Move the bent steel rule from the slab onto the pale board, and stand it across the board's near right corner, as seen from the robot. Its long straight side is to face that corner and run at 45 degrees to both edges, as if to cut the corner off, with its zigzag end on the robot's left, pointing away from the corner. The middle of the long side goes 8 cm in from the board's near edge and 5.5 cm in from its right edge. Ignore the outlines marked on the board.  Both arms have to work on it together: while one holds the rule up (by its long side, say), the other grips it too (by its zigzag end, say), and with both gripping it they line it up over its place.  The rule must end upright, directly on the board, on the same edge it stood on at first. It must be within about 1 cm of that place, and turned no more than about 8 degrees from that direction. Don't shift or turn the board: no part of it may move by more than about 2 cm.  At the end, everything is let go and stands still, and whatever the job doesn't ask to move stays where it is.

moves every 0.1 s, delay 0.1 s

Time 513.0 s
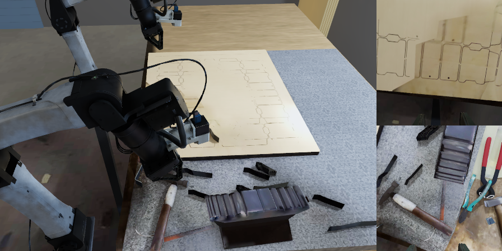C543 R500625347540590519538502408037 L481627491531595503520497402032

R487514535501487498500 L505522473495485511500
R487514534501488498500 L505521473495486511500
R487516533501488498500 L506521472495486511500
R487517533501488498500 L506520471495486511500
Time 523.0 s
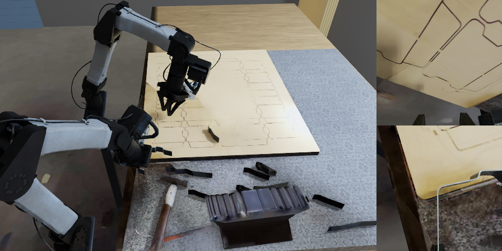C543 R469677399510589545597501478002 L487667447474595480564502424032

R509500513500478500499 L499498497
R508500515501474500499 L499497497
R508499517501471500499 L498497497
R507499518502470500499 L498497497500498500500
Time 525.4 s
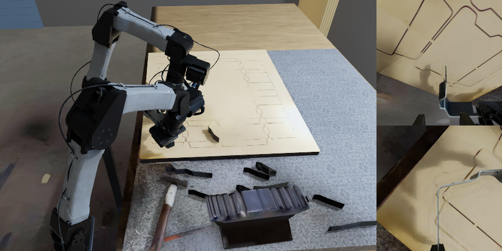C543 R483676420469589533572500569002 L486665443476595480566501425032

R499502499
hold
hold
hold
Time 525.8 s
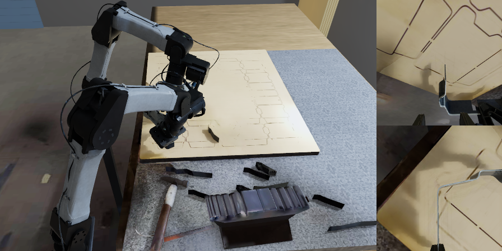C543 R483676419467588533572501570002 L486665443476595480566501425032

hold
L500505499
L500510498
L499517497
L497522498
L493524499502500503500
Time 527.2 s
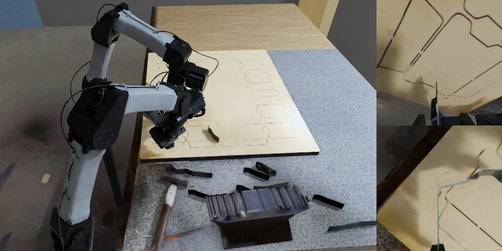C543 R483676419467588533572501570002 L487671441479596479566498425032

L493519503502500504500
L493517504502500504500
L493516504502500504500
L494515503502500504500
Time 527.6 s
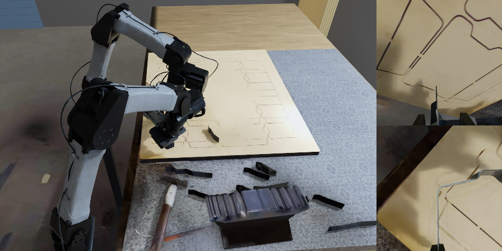C543 R483676419467588533572501570002 L487672441479595479566498425032

L494514503502500504500
L494514503502500504500
L495512503502500504500
L497510502501500503500
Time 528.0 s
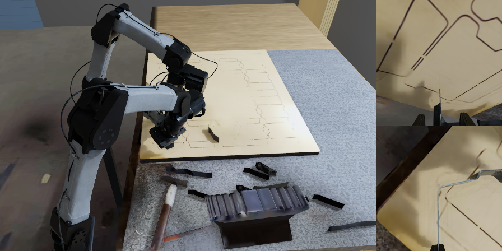C543 R483676419467588533572501570002 L486674441478595480566499425032

L498509502
L498508501
L499505501
hold
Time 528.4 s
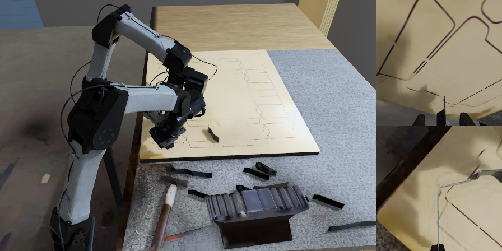C543 R483676419467588533572501570002 L485676442476595480566501425032

hold
hold
hold
L500500500500500500468
L500500500500500500468
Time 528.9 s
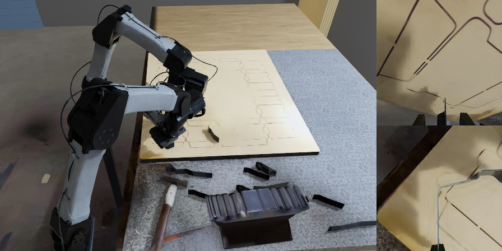C543 R483676419467588533572501570002 L485676442476595480566501425011

L500500500500500500490
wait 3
R501501501 L500500502
R502501502 L500500503501499500499
R505502504500498500499 L502501505500497500499
R507503507500496500499 L502503507500496500499
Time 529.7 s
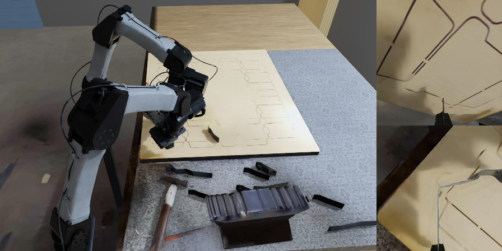C543 R483677419466588533571501570001 L485676441476595480567501425002

R510504509500495499499 L504504509500495500499
R511505509500495499499 L505504509501495499499
R509506507500496498499 L504505507501496499499
R508508506500497498499 L503507505
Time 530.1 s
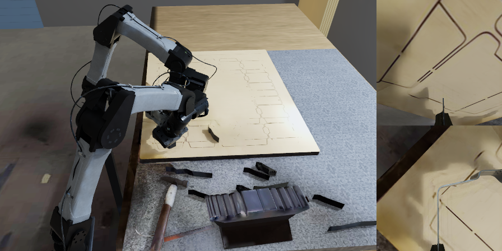C543 R484678421464588531568502573001 L486678444476595478570502429002

R506508504 L502507503
R505509503 L502508503
R504507503 L502506503
R504507502 L502506503
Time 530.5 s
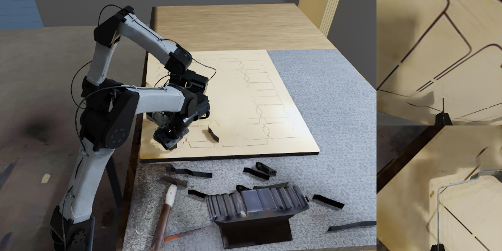C543 R485681422463588530566503575001 L486680444476595478571502430002

R503509502 L502507503
R502509502 L501508503
R502509501 L500508503
R501507501 L500506502
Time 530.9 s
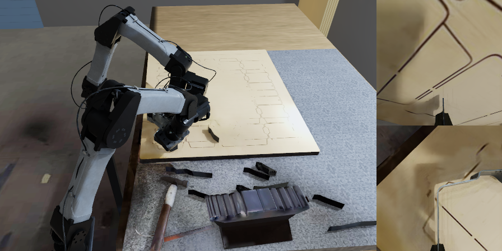C543 R485683422463588530566502575001 L487682444477595478572501430002

R501505501 L500504502
R501503501 L500502502
R501503501 L500502502
R501503501 L500502502
R501502501 L500502502
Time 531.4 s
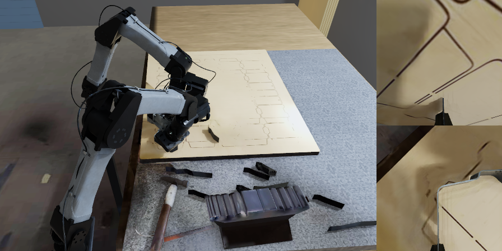C543 R485683422464588530566502575001 L487683444477595478572501430002

R501502501 L500501502
R501502501 L500501502
R501502501 L500501502
R501502501 L500501502
R501502500 L500501502
R501502500
R501502500
R501502500
R501502500
R501502500
R501502500
R500500500500500500540 L500499501500500500540
R499499500500500500540 L501497500500500500540
R497496499500500501526 L502495498499499500526
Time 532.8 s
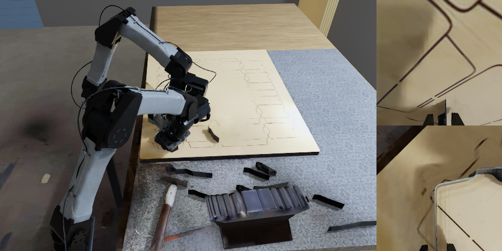C543 R486685422465589530567501575029 L487684445477595480571502429029

R497491500 L503492496497498499500
R497487500 L504487495496498499500
R497483500 L505483495496498499500
R500472499 L508472497496497499500
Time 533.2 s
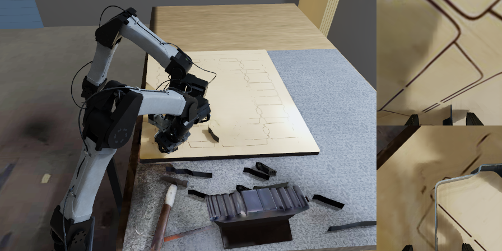C543 R486685422465589529567502575043 L486684446476595482570504428043

R503462498 L514462498495497497500
R511450498505500499500 L520453498494497495500
R519444495506500498500 L521449499494497494500
R520447493507499497500 L519454498494497493500
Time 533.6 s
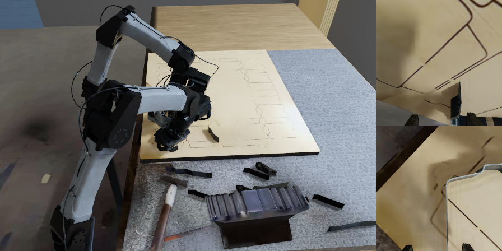C543 R487678419462589525567509573043 L486675449472594483569508428043

R519453495508498496500 L518461496494497493500
R510465498508497497500 L513471495495497494500
R505473501507497497500 L512478494495497494500
R501477502507498498500 L509482494495497495500
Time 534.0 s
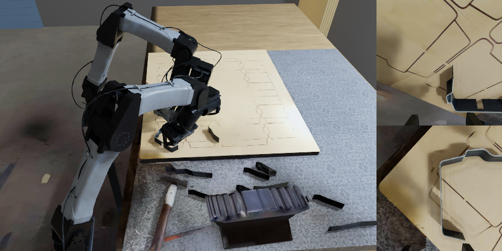C543 R491672417463589526568506573043 L488669449473595483569506428043

R501477503506498498500 L508483494495497496500
R500477503506499498500 L509483493495497496500
R501477503506499498500 L509483493495497495500
R500480503506499499500 L507486494495497496500
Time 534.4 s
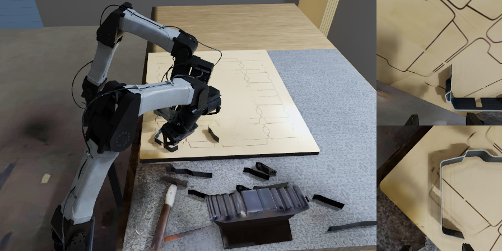C543 R492671417463589526567506574043 L489668449475595483569505428043

R500481503506499499500 L503490495496497498500
R500485503505500499500 L503491496497498498500
R499492502 L501492497498498498500
L500494498
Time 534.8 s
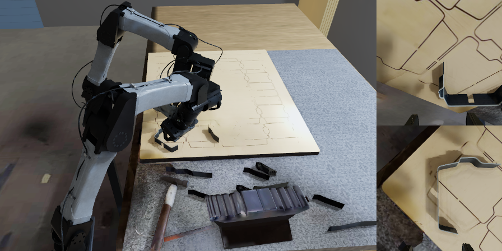C543 R492666417464588531566501575043 L491667448476595480570502429043

R499502500 L499495499
R500503499 L500496500
R500503499 L499498500
R500503499
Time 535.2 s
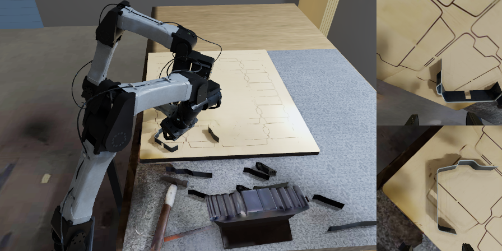C543 R492665418464588531566500575043 L491665448478595478571501430043

R500503499
R500503499
R500503499
R499503499
R499502499
R499502499
R499502499
R500502499
R499502499
R499502499
R499502499
R499502499
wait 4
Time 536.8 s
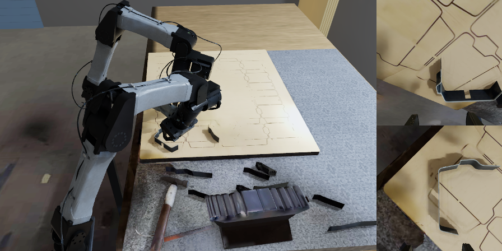C543 R491666417464588531567501575043 L491665448478595478571501430044

hold
hold
hold
hold
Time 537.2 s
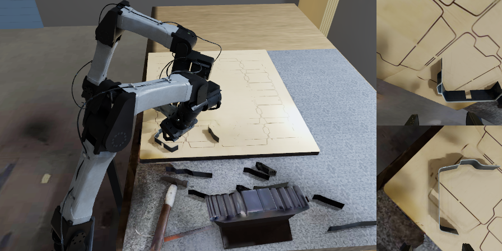C543 R491666417464588531566501575043 L491665448478595478571501430044

done
